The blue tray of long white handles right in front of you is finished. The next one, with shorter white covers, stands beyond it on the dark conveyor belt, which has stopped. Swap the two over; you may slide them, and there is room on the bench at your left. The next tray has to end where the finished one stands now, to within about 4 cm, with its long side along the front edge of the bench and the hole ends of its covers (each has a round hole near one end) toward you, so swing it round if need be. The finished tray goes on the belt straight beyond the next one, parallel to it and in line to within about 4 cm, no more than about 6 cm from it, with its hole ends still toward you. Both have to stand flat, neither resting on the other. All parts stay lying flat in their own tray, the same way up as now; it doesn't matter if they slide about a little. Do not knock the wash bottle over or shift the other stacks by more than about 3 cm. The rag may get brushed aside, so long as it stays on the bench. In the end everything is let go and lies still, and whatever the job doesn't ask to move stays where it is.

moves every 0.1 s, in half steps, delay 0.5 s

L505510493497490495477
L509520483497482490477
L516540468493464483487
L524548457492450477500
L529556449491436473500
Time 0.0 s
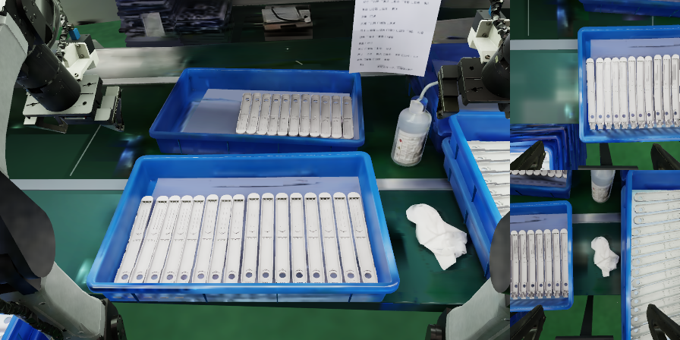C542 R575597378503587549600500493093 L429600386504590542600499493093

L528564448491424468500
L527574446490416466500
L527576446490410466500
L525578447491406468500
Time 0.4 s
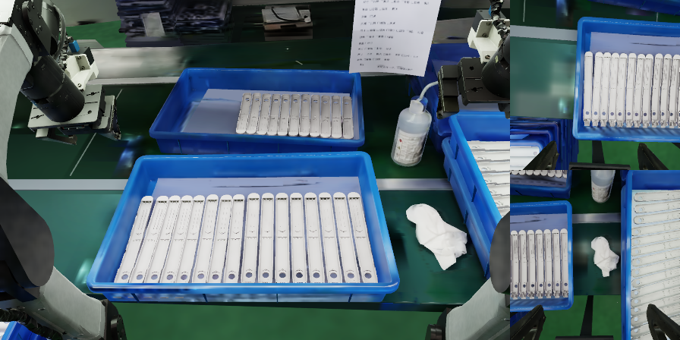C542 R575597378503587549600500493093 L430606383505592539600494502071

L524580449492404470500
L520586450491402473500
L518590451492402474500
L516596454493400476500
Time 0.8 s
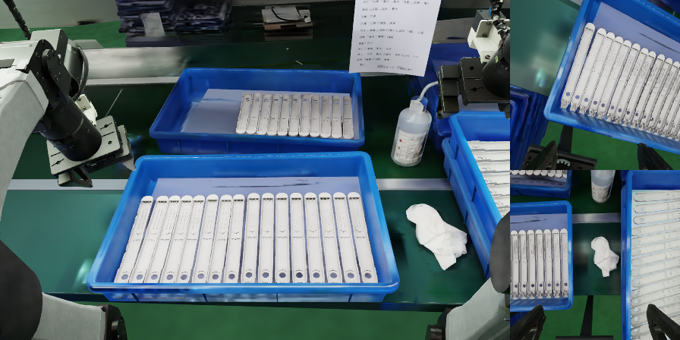C542 R575597378503587549600500493093 L436617373507594534592481535071

L516602454496400477500
L510600465497406479500
L508598473499412482500
L500576491500432488500
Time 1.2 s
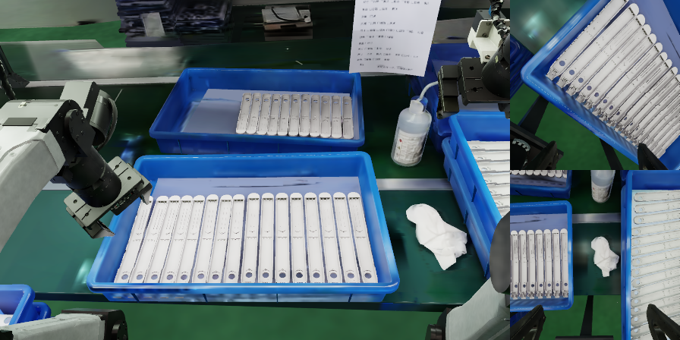C542 R575597378503587549600500493093 L441632364506595530567474570071

L499558503504450491500
L494528510507468496500
L495512507506480499500
L495502503503488501500
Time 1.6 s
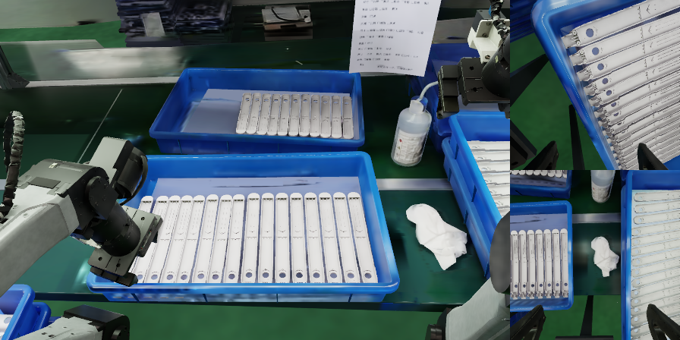C542 R575597378503587549600500493093 L445649355505596528530472591071

L494502497499494503500
L492504493498496504500
L491504492498496504500
L492504491
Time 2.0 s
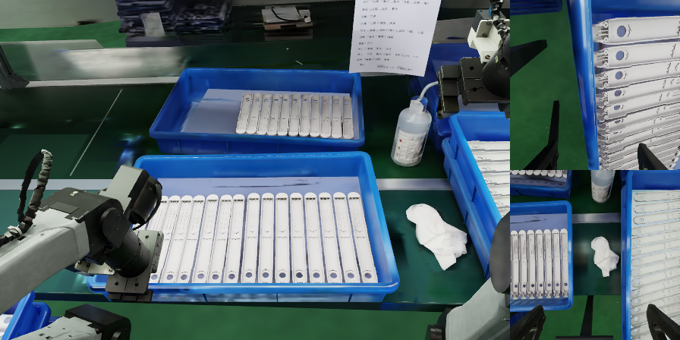C542 R575597378503587549600500493093 L446658355503596529507471595071

L492504491
L496504493
L497504495
L498502497
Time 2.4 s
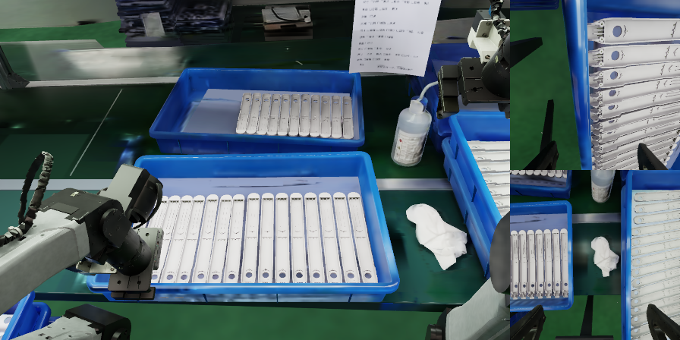C542 R575597378503587549600500493093 L446658356503595531504469595071

hold
hold
hold
hold
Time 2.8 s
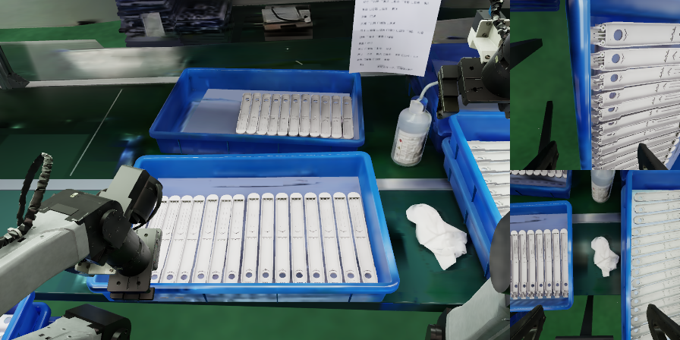C542 R575597378503587549600500493093 L445658356502595531503469595071

L500524500
L500550500
L501562506
L505554520
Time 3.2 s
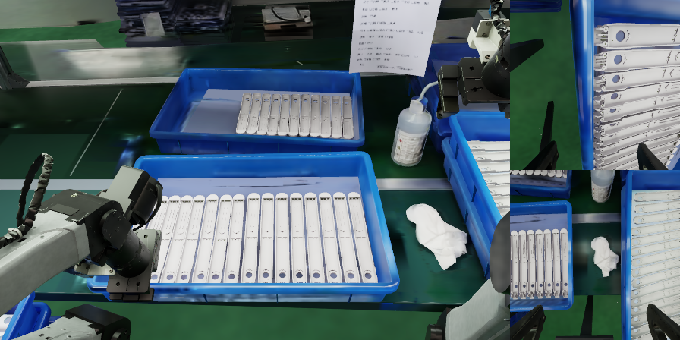C542 R575597378503587549600500493093 L445658355502595530503470595071

L508528530508500498474
L511512531510500497474
L508500526510500497460
L504502511503500498460
L504504502499502498467
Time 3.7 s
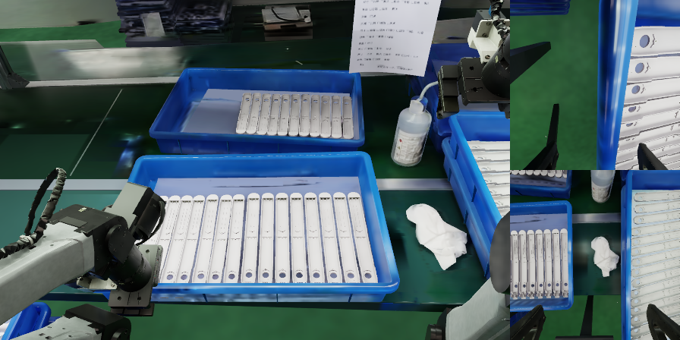C542 R575597378503587549600500493093 L444667353500597526504474596071

L502506495496502498475
L502506496496500498475
L502506496496500498475
L509460532507500496490
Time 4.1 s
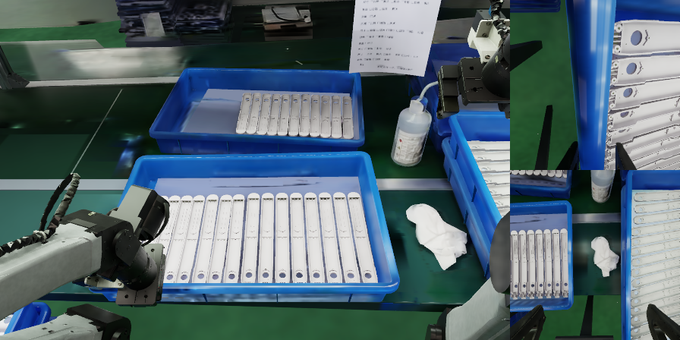C542 R575597378503587549600500493093 L445669357501595531503469595030

L515416567517500493490
L498400573510496497490
L479398572507492501490
L453404575509492504490
L431412573509490508490
L404424575516492512490
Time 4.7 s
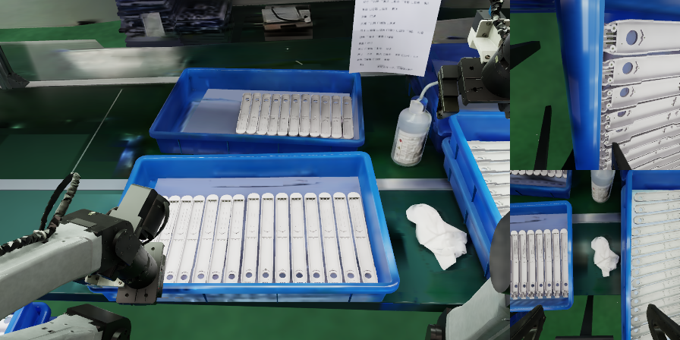C542 R575597378503587549600500493093 L445668358501595531504469595027

L388436577522494515490
L362444581527496519490
L346444590529500523490
L328442595530504524490
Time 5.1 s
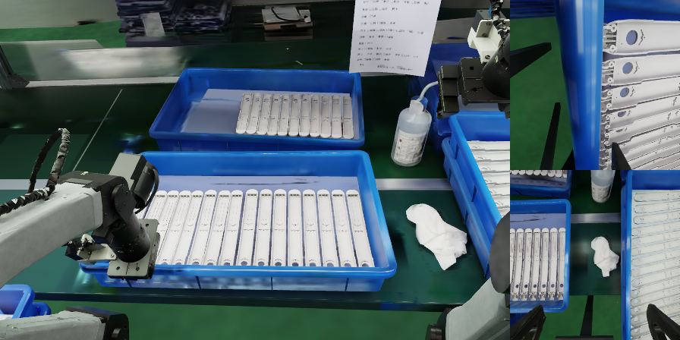C542 R575597378503587549600500493093 L442659362501598521506479598027

L316440597532506528490
L309438597533508530490
L303434595532508532490
L297430592532506532490
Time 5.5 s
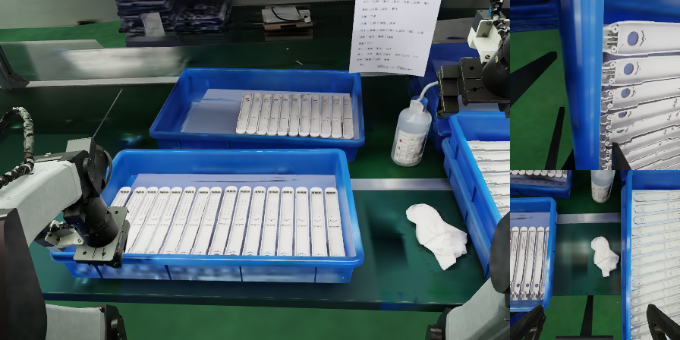C542 R575597378503587549600500493093 L427657365499598517506483598027

L290428587531504535490
L282424582532500540490
L280422579533498541490
L275416574532496544490
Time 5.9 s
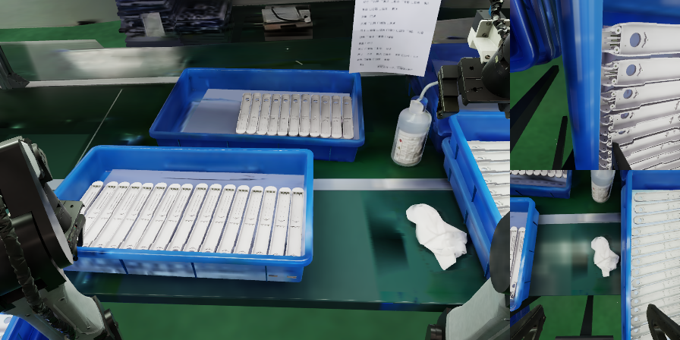C542 R575597378503587549600500493093 L405657370499599517510483598027

L270412568531492547490
L268406565530490549490
L271402558530486549490
L271396554531482554490
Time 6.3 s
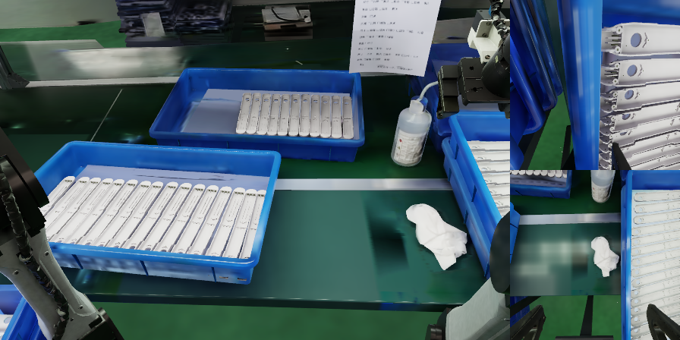C542 R575597378503587549600500493093 L382657375498599517515484598027

L272390549533480557490
L270382545533476562490
L266374541534470568490
L259362538535466574490
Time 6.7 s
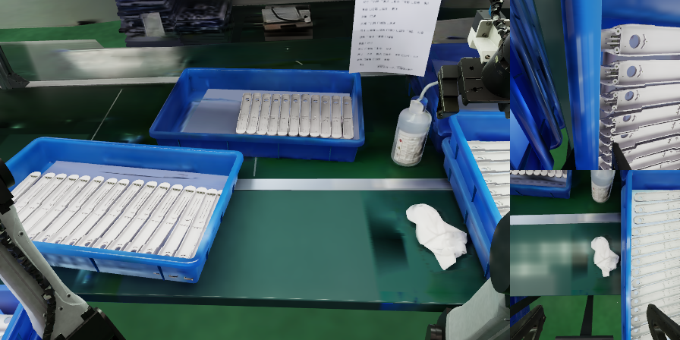C542 R575597378503587549600500493093 L357657379493598518517483597027

L253352534538462580490
L258342531539460581490
L263334528540458583490
L293336521539460577490
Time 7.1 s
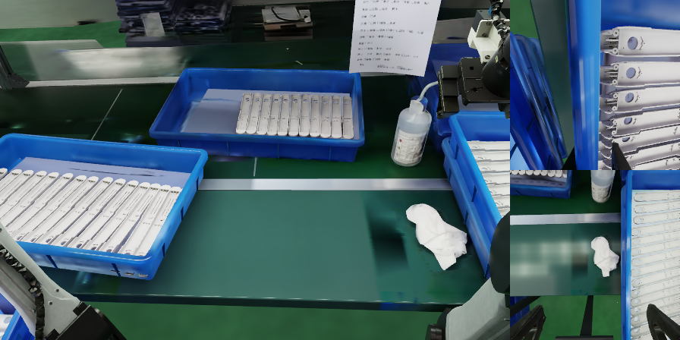C542 R575597378503587549600500493093 L336657382485597519517484597027

L320338515539460572490
L355366508540466558490
L377394506543470547490
L406406509545480539490
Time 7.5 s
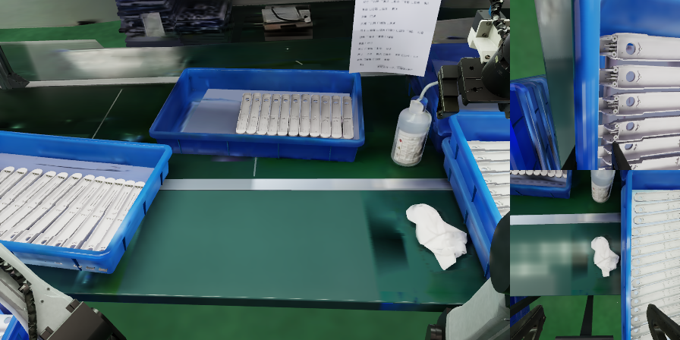C542 R575597378503587549600500493093 L314657385472594520515484598027

L427408516548488537490
L437432522547494533490
L446436531544500533490
L459452530534500524490
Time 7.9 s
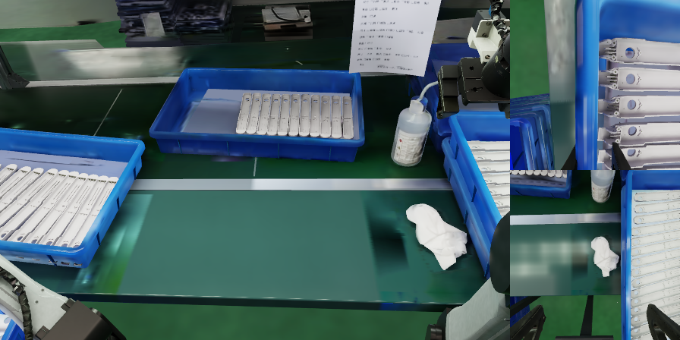C542 R575597378503587549600500493093 L300657386462590519511483598027

L475494521527498510490
L475492521523500508490
L475492521523500508490
L475492521523500508490
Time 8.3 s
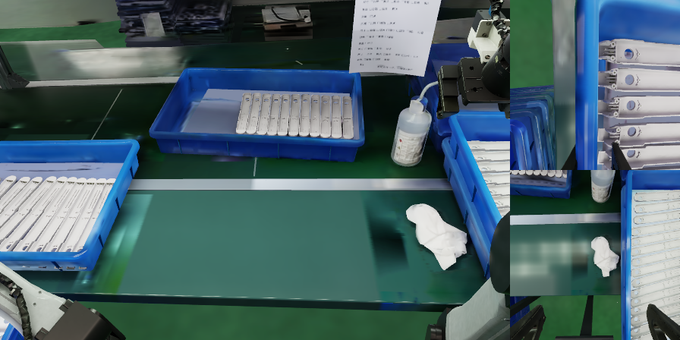C542 R575597378503587549600500493093 L300668381467592522506479598027

L475492521523500508490
L475492521520500507490
L475492521520500507490
L475492521520500507490
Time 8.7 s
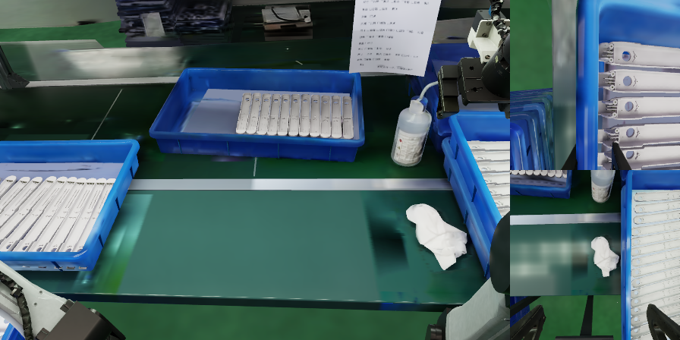C542 R575597378503587549600500493093 L300668381464590524506476597027

L475492521520500507490
L475492521520500507490
L475492521518500508490
L475490521517500509490
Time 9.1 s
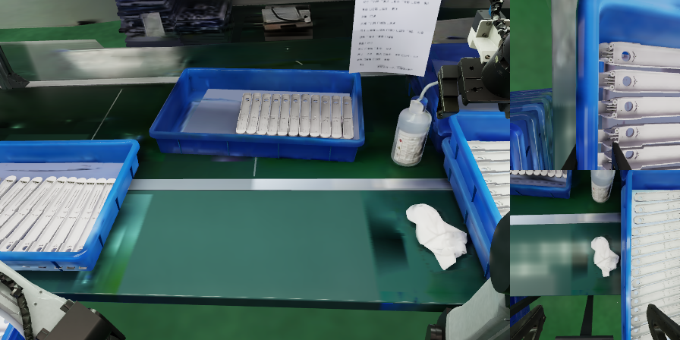C542 R575597378503587549600500493093 L300668381464590525506476597027

L475492521515500510490
L475492521515500510490
L474492519512500509490
L474492519512500509490
L474490519512498509490
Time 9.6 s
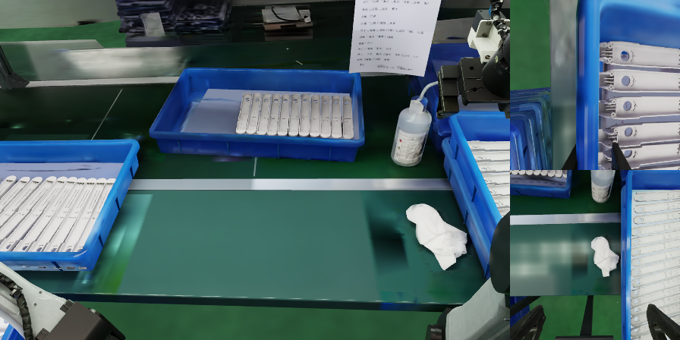C542 R575597378503587549600500493093 L300668381465590527505473596027

L484490512505500509530
L492490507498500505530
L493488504498500505525
L502488499495500503500
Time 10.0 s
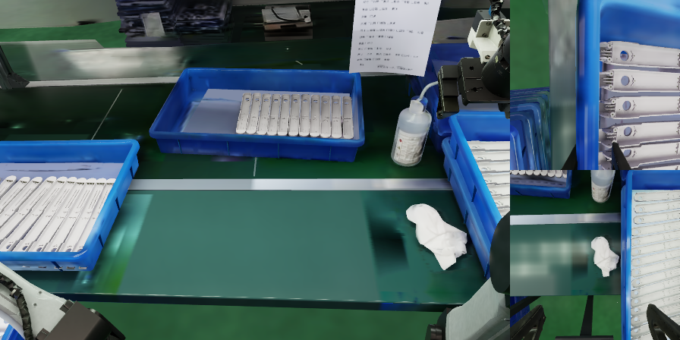C542 R575597378503587549600500493093 L300668381466590528505472596027

L509470492495500503500
L519450485495500503500
L539410483493506504500
L550364483494512510500
L584350514490536519524
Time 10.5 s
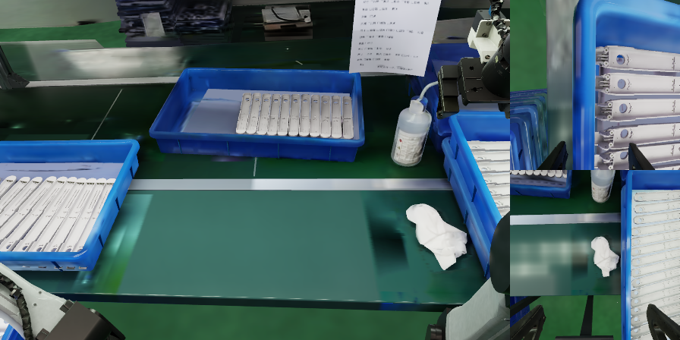C542 R575597378503587549600500493093 L299667382465589530505470595055

L616364547487562526524
L643406573482582529513
L653438600480596530500
L653458604479600532500
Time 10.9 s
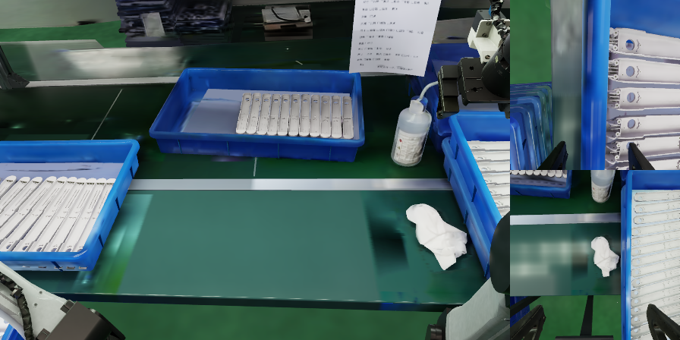C542 R575597378503587549600500493093 L304667380468591528504472596055

L645460597481598536500
L639458591486598540500
L636454591490598543500
L636456591492598543500
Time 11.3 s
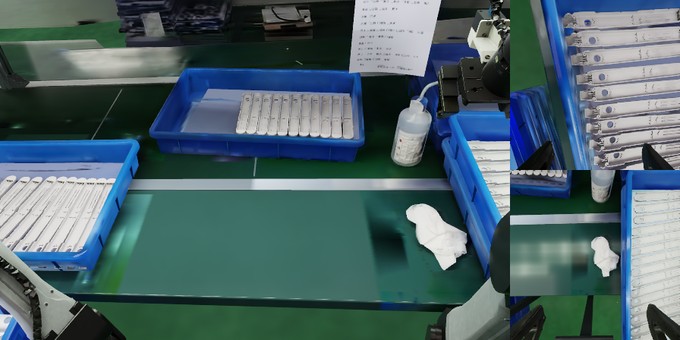C542 R575597378503587549600500493093 L322650384469590532530477593078

L639460591492598543500
L643466589494596542500
L643470587497596543500
L643474582498594545500
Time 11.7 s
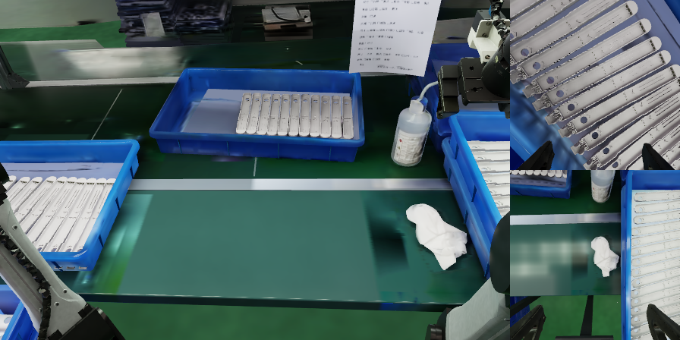C542 R575597378503587549600500493093 L347650399479590538572489569078

L642474580501594546500
L642476580502592545500
L643478578505592545500
L643484578507592544500
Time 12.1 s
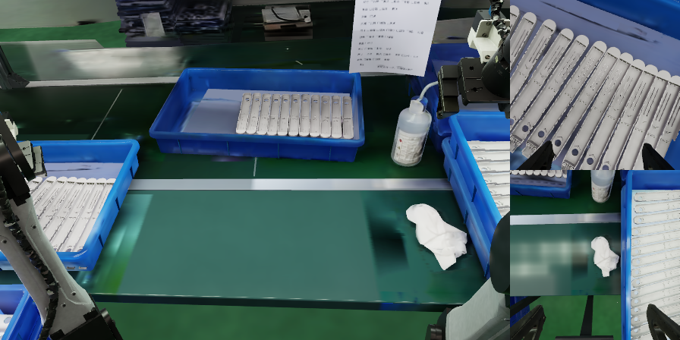C542 R575597378503587549600500493093 L372649414486589543597502526078

L641490579507590544500
L641498583509590543500
L643500587510590542500
L646500587513590543500
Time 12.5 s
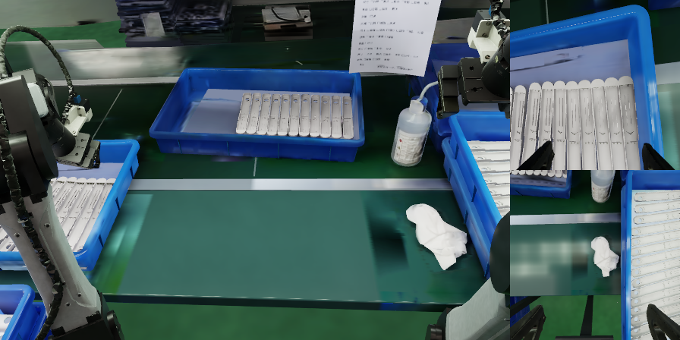C542 R575597378503587549600500493093 L397649426496588547596517478078

L648498586515590542500
L649504584516590541500
L650510578518590540500
L634518566516582537500
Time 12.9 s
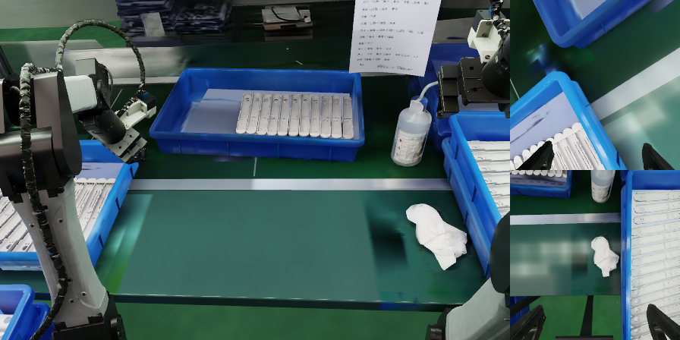C542 R575597378503587549600500493093 L422651437505587549573530438078

L620522558513572534500
L587522545510554526500
L561522534507540521500
L538530527503524514500
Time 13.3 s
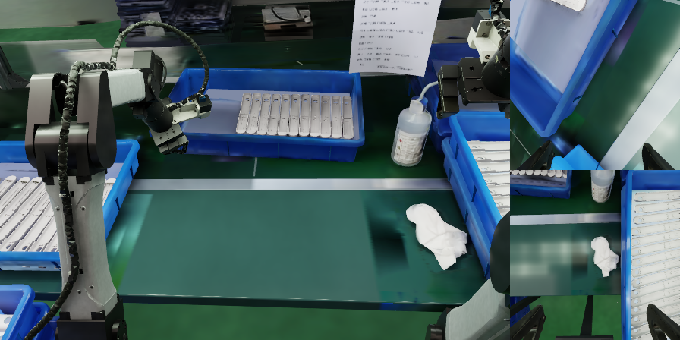C542 R575597378503587549600500493093 L447653451514586550533543416078

L527538531503516510500
L525544532502510508500
L527546531501508506500
L528534530503508505500
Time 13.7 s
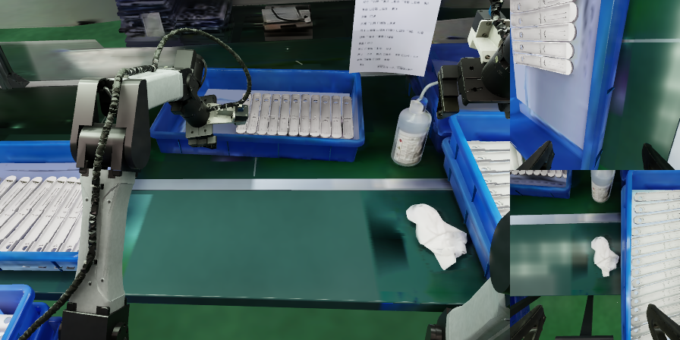C542 R575597378503587549600500493093 L465658460520584549498551414078

L527522528506508506500
L524504518507506505500
L521494513507506505500
L518488511507506505500
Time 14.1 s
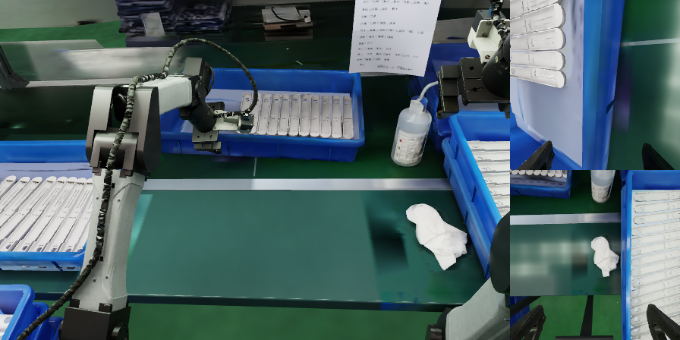C542 R575597378503587549600500493093 L467666464521586548492550414078

L517490509506506506500
L514490508506506506500
L514490508506506506500
L513492506505504504500
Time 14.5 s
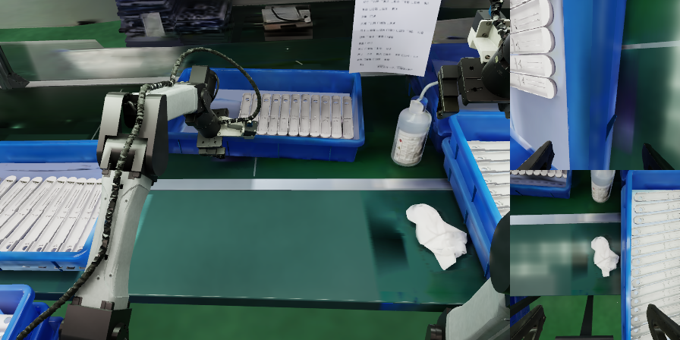C542 R575597378503587549600500493093 L468672467521586547492549413078

L507498505
hold
L496504500
L496502500
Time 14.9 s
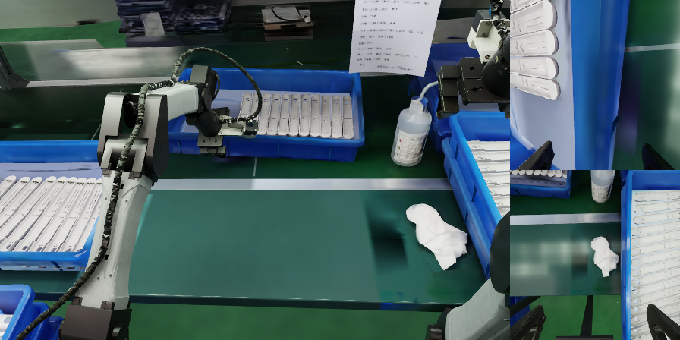C542 R575597378503587549600500493093 L469671468521585548491551414078

hold
hold
L499502498500500500460
L502502499500500500460
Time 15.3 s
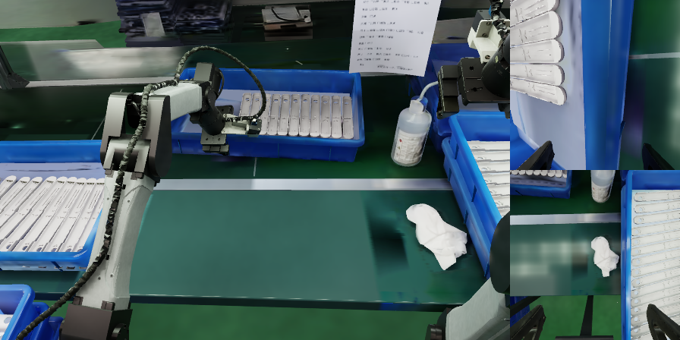C542 R575597378503587549600500493093 L471670468521585549488552415078

L502502499500500500460
L502502499500500500461
L502498503502500499469
L503494510503500498476
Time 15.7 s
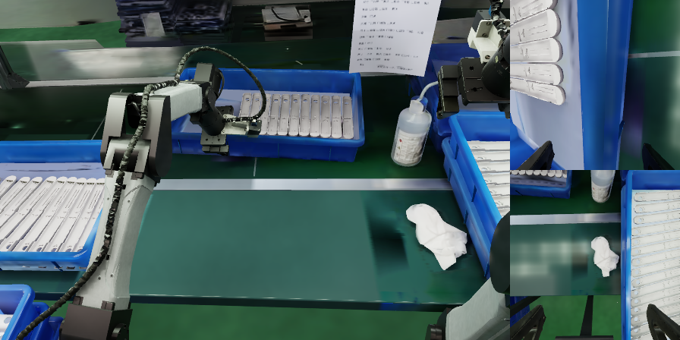C542 R575597378503587549600500493093 L471670468520585549488552415070

L503494510503500498477
L503494510503500498477
L489568456476500507490
L474642405448498513490
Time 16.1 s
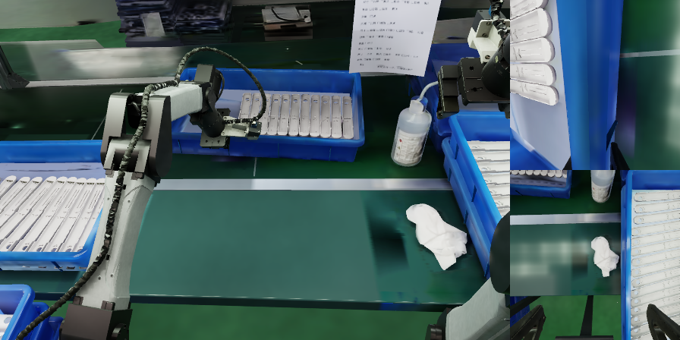C542 R575597378503587549600500493093 L471671467520586547488550414025

L475640406450498512490
L476636408450498512490
L475634411452498513490
L477634410452498513490
L475634411452498513490
L475634411452498513490
L477634410452498513490
L477634410452498513490
L508514466475500493490
L540394519500502472490
L522394515493486467490
L504404507488466463490
L494442473478448462490
L490474441464432461490
L500480436464424456490
L507476432463420452490
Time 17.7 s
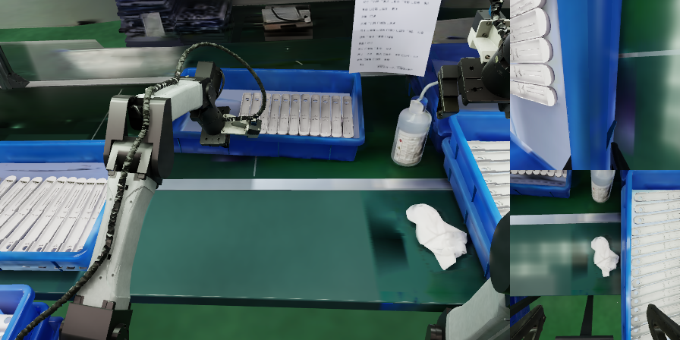C542 R575597378503587549600500493093 L471670467520588543488546412025

L534452439468418444490
L556434452476416438490
L588402473490414430490
L611376490505414424490
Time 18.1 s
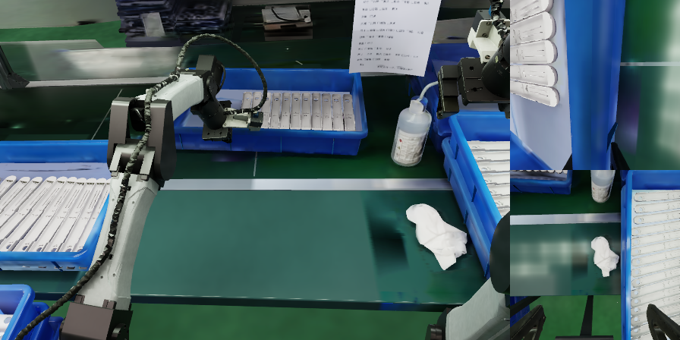C542 R575597378503587549600500493093 L473668467522587543492546412025

L636368489510416421490
L659366488514420419490
L671364493516422415490
L679360495521424412490
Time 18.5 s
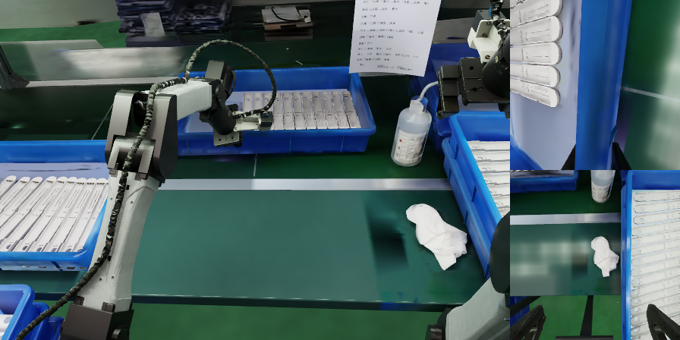C542 R575597378503587549600500493093 L480668464523585547507547412027

L670354496524422408490
L658348503526420405490
L635376499523416407490
L610402491519412411490
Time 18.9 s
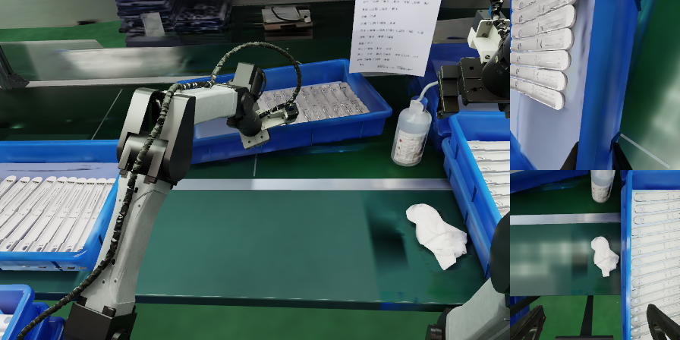C542 R575597378503587549600500493093 L496665462521579557530550419028

L561406477518408418490
L525402463517404421490
L496394456521400424490
L476390449525392426490
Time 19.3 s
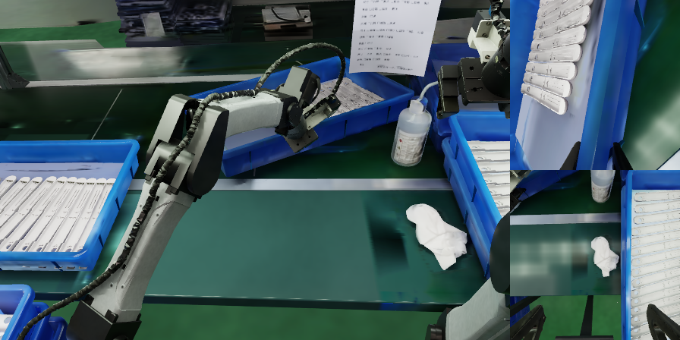C542 R575597378503587549600500493093 L520660455517572567552551432029

L462390441528386427490
L447390431530380430490
L442392422531374429490
L440394414534368430490
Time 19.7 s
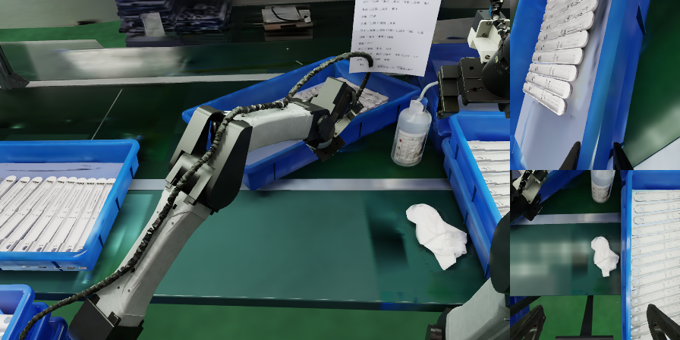C542 R575597378503587549600500493093 L529661449509569571562552441029

L430410404532362436490
L420426396531356441490
L409432388531350446490
L400438380530346451490
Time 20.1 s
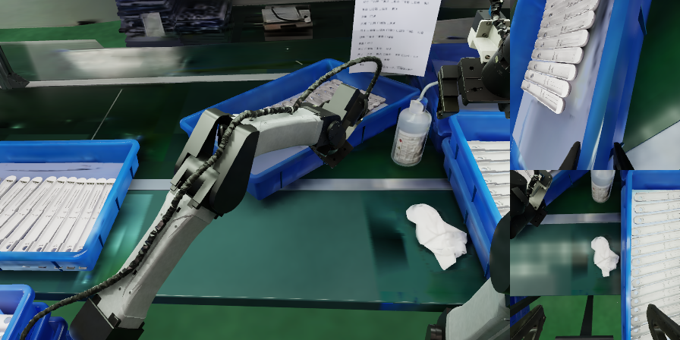C542 R575597378503587549600500493093 L531662445505569572566552446030

L392442375527344455490
L385448370525340458490
L383456371525340463490
L380462370522342467490
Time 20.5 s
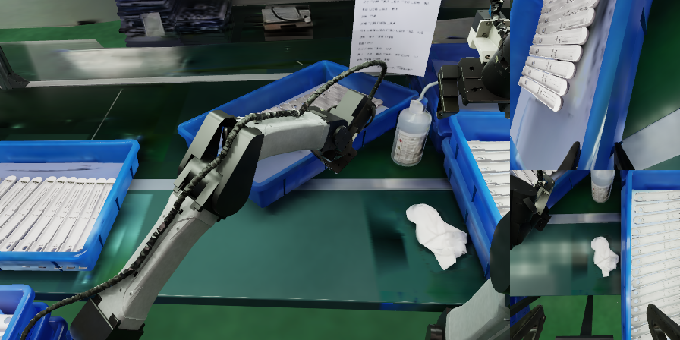C542 R575597378503587549600500493093 L532663441501570571569551449031

L383478371518350478490
L384494373513360490490
L394512374508368498490
L404532375503378505490
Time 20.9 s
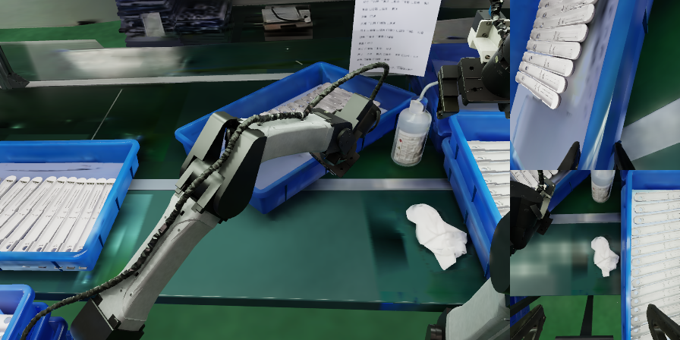C542 R575597378503587549600500493093 L532664438498571570571550451031

L405550377500384509490
L407572380499388514490
L407572389500396516490
L405564402502402515490
